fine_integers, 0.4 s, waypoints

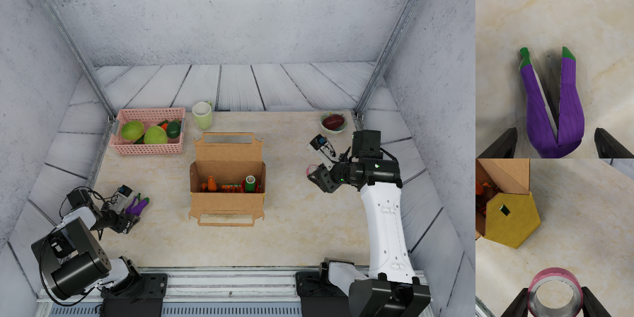R 266 -257 258, 48 41 -78, 64 -76 0, 47. L 231 369 32, 46 -28 -85, -48 -88 3, 74. Camera -140 -36 950, 55 1 -83, 0 -100 -2
26573,-25698,25767,-25941,-9469,-9181,4725,23117,36856,3183,27849,-7021,7922,7393

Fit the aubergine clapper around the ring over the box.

26580,-25674,25793,-25924,-9473,-9191,315,24520,35925,2996,29060,-4291,8022,7436
